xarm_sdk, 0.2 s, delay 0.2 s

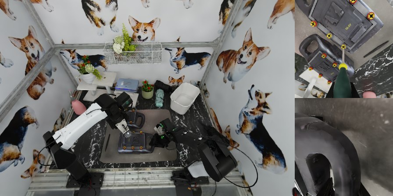R 185 -91 39, -3 66 -75, 1 -75 -66, 32. L 239 89 219, 15 -4 -99, -58 81 -12, 19. Camera -127 -58 880, 65 -1 -76, -2 -100 -1
right.set_servo_cartesian([185.2, -91.4, 38.8, -138.4, 0.9, 1.2])
right.set_gripper_position(297)
left.set_servo_cartesian([238.9, 88.8, 218.9, -173.3, 5.5, -144.0])
left.set_gripper_position(174)

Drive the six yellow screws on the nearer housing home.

right.set_servo_cartesian([185.2, -91.4, 38.9, -138.5, 0.8, 1.2])
right.set_gripper_position(0)
left.set_servo_cartesian([191.6, 90.7, 230.8, -170.6, 4.2, -148.0])
left.set_gripper_position(1)
